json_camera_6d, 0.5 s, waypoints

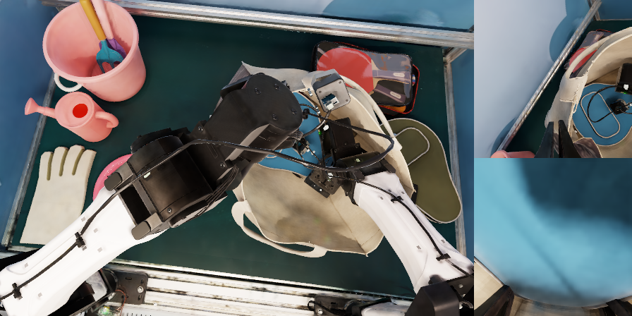R 229 23 770, 10 -1 99, 59 -81 -7, 82. L 65 -103 449, 45 -60 66, 47 79 39, 7. Camera 803, 1 -25 -97
{"right": {"position": [0.229, 0.023, 0.770], "rotation": [-0.803, -0.591, 0.078, 0.587, -0.807, -0.072], "gripper": 0.082}, "left": {"position": [0.065, -0.103, 0.449], "rotation": [0.756, -0.134, -0.641, 0.472, 0.790, 0.391], "gripper": 0.007}}

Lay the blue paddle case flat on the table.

{"right": {"position": [0.232, 0.027, 0.731], "rotation": [-0.792, -0.602, 0.096, 0.596, -0.798, -0.089], "gripper": 0.041}, "left": {"position": [0.067, -0.102, 0.449], "rotation": [0.757, -0.131, -0.641, 0.467, 0.793, 0.390], "gripper": 0.000}}
